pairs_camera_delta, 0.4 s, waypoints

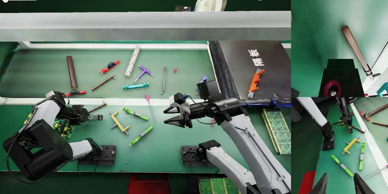R 87 81 546, -90 24 36, 4 -77 63, 45. L -324 113 745, 28 29 92, 3 -96 29, 27. Camera 773, -2 -38 -92

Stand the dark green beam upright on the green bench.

R: position x=+0 y=+1 z=+0 rotation rx=-0.1 ry=+0.0 rz=-0.2 grip=-1 | L: position x=+48 y=-35 z=-19 rotation rx=+17.1 ry=+2.2 rz=+11.2 grip=-27
